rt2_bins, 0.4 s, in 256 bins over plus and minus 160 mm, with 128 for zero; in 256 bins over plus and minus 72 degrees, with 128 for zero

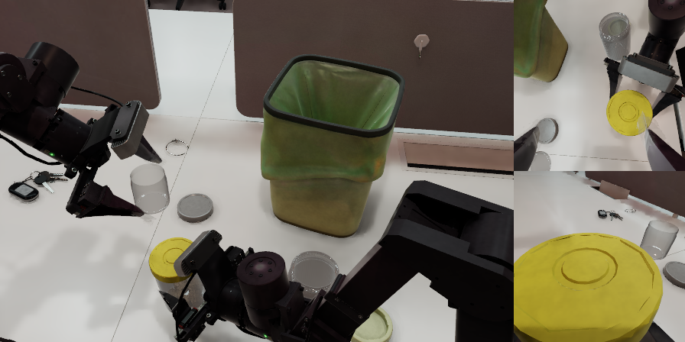R 194 106 101, 47 85 -26, 88 -46 7, 70. L 222 150 266, 17 -70 -70, -97 -1 -23, 87. Camera -249 -62 701, 76 9 -64, 12 -99 0

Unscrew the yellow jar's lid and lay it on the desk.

0 130 109 165 121 120 167 112 114 113 136 129 127 108 0
